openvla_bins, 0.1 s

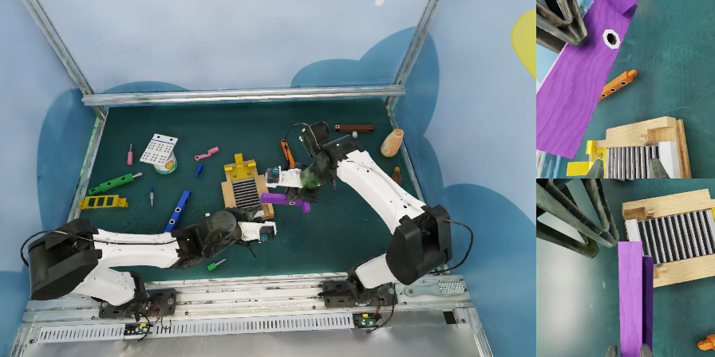R 57 47 874, -51 46 73, -5 -86 51, 12. L -30 99 893, 62 -34 70, 14 93 33, 29. Camera 946, 0 -54 -84

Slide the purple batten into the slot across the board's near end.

132 135 148 127 132 118 0 129 133 128 110 136 109 79
